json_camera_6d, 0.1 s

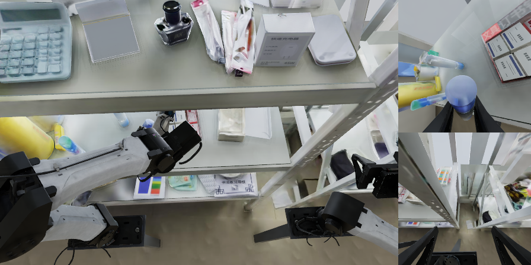R 402 58 557, -3 -52 86, 100 -5 0, 95. L -162 9 717, -44 -30 84, 75 39 53, 34. Camera 763, 0 -44 -90
{"right": {"position": [0.402, 0.058, 0.557], "rotation": [-0.041, -0.855, -0.517, 0.999, -0.050, 0.004], "gripper": 0.095}, "left": {"position": [-0.162, 0.009, 0.717], "rotation": [0.488, -0.871, -0.055, 0.752, 0.388, 0.533], "gripper": 0.034}}

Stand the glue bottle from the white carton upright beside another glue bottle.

{"right": {"position": [0.403, 0.058, 0.557], "rotation": [-0.040, -0.855, -0.517, 0.999, -0.049, 0.004], "gripper": 0.095}, "left": {"position": [-0.214, -0.003, 0.710], "rotation": [0.231, -0.916, -0.329, 0.811, -0.006, 0.586], "gripper": 0.000}}
